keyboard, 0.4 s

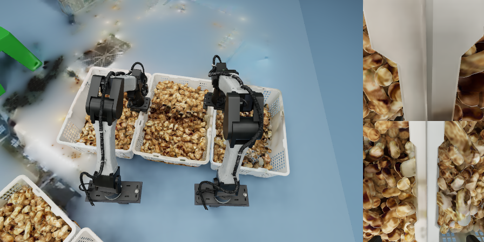R 174 822 522, 2 100 8, 99 0 -16, 70. L -174 926 572, 9 100 3, 98 -9 -16, 34. Camera 1075, 2 87 49, 100 -2 0

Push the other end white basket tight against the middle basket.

R> x1 L> a3 r47 s5 k1 z13
